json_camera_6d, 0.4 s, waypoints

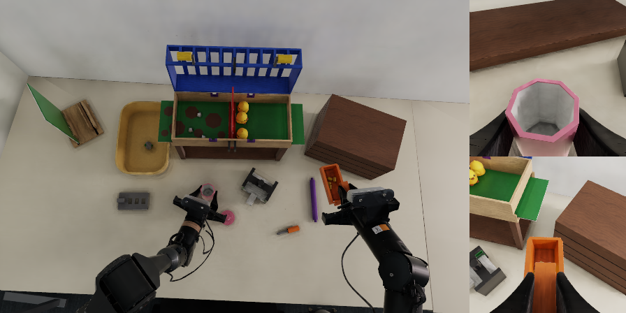R 257 79 721, -17 -54 82, 98 -18 9, 16. L -83 111 970, 28 -65 71, 94 35 -5, 43. Camera 1002, 3 -28 -96
{"right": {"position": [0.257, 0.079, 0.721], "rotation": [-0.101, -0.819, -0.565, 0.980, -0.181, 0.087], "gripper": 0.016}, "left": {"position": [-0.083, 0.111, 0.970], "rotation": [0.213, -0.677, -0.704, 0.936, 0.347, -0.051], "gripper": 0.043}}

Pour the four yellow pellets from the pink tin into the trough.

{"right": {"position": [0.257, 0.079, 0.721], "rotation": [-0.102, -0.818, -0.566, 0.980, -0.181, 0.086], "gripper": 0.000}, "left": {"position": [-0.081, 0.110, 0.975], "rotation": [0.206, -0.659, -0.724, 0.935, 0.352, -0.054], "gripper": 0.000}}
